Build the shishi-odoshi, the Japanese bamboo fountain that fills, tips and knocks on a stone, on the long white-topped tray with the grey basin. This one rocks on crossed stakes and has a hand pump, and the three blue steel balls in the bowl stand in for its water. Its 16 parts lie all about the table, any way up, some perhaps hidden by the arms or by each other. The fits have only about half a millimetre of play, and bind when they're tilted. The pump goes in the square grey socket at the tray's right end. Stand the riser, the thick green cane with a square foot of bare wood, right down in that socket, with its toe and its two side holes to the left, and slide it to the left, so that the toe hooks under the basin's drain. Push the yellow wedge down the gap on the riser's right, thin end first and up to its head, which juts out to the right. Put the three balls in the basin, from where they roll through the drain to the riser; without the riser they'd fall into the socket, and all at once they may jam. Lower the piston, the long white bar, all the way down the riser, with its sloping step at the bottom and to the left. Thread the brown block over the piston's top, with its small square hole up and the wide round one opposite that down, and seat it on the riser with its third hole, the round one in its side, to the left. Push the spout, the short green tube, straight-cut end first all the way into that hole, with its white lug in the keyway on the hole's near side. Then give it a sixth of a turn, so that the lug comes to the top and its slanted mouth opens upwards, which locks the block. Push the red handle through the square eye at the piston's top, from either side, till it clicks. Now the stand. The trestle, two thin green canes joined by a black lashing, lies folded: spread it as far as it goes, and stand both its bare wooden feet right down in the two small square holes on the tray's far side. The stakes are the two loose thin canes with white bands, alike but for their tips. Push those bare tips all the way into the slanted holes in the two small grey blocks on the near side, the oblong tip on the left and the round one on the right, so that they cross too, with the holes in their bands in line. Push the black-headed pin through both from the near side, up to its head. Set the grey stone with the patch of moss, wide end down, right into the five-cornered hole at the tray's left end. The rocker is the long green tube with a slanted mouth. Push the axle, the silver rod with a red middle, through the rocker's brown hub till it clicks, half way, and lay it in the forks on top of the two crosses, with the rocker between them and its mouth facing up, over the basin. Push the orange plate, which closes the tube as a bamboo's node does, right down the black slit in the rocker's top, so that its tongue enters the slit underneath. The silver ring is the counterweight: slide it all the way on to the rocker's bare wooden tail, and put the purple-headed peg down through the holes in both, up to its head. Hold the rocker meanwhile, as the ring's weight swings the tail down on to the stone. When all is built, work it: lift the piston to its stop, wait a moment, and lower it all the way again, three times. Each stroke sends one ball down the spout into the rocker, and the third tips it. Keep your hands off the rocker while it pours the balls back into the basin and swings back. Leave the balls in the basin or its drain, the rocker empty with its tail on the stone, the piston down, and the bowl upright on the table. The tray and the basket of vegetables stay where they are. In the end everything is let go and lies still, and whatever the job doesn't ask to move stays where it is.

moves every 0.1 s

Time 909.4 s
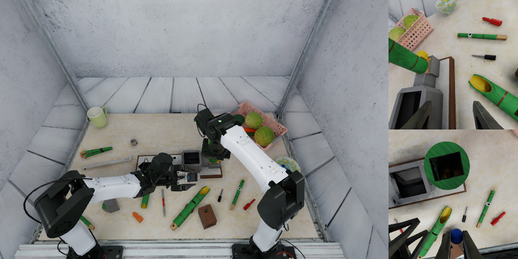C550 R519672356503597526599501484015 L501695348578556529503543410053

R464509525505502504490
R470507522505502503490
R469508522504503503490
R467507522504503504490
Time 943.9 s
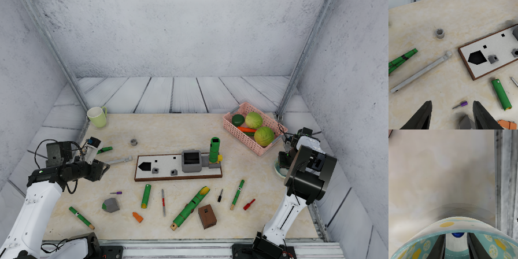C550 R607717371499599517599503485026 L409675353525576560593498464053

R501503508503500499500
R502501508503500499500
R502499507503500499500
R502499507503500499500
R501500507
R501500507
R501500506
R502500505
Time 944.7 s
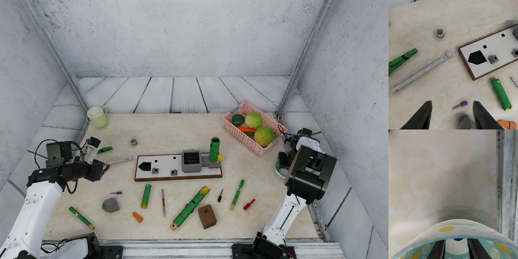C550 R607718371499598518599503485026 L409675353525576560593498464053

R502500505
R501500504
R501500502
hold
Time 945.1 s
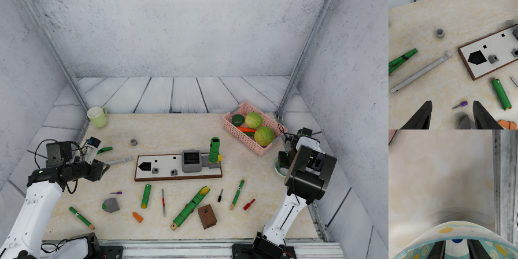C550 R608718372500598520599503485026 L409675353525576560593498464053

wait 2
R499501498
R499500498
R499501498
hold
R500500498
hold
R499500498499500500475
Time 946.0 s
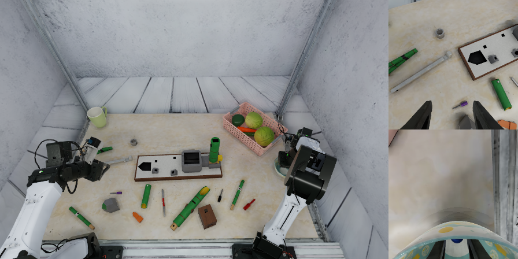C550 R608718373500598520599503485020 L409675353525576560593498464053

R499500499499500500475
R500500499499500500487
R501500500500500499487
R501500500500500499487
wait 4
R500488497
R500476494
R496460492
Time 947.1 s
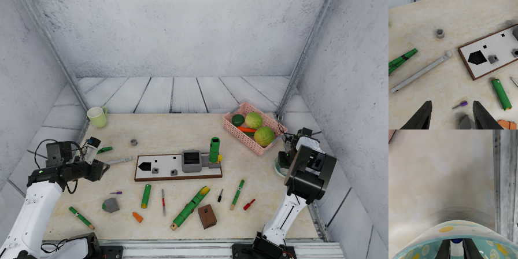C550 R607718371499598518599503485015 L409675353525576560593498464053

R493444490
R480435492504497499490
R468434494507495498490
R457448493507493499490
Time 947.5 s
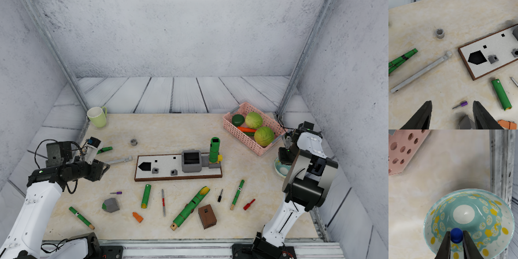C550 R601703369500598520599502489015 L409675353525576560593498464053

R452465491505492501490
R452478489503493502490
R466484492503496502490
R466481494504496502490
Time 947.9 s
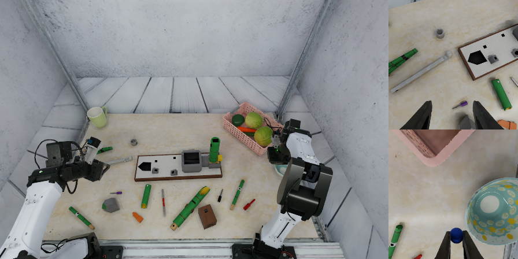C550 R589699367498598520600502498015 L409675353525576560593498464053

R464477496506495502490
R457475495507493502490
R464477496506494503490
R465478495506494503490
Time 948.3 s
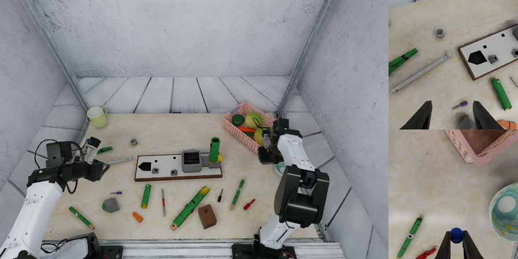C550 R577695365496597523600503506015 L409675353525576560593498464053

R463480495505493504490
R457479492505492504490
R463480494505493504490
R464479494506493504490
